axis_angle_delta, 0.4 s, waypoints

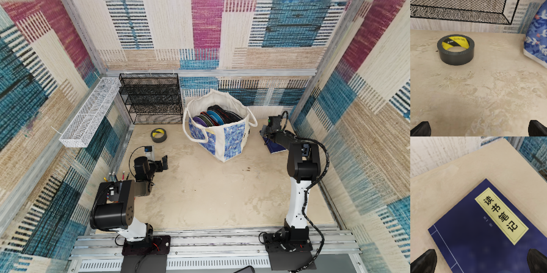R 581 -385 67, 65 -37 -67, -49 -87 1, 93. L 398 306 89, 91 -11 -39, -7 -99 12, 97. Camera -134 53 879, 65 -1 -76, -2 -100 0

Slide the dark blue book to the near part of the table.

right position: 0.9 -1.1 0.0; rotation: 0.04 0.21 -0.98 2.4; gripper: 9.2
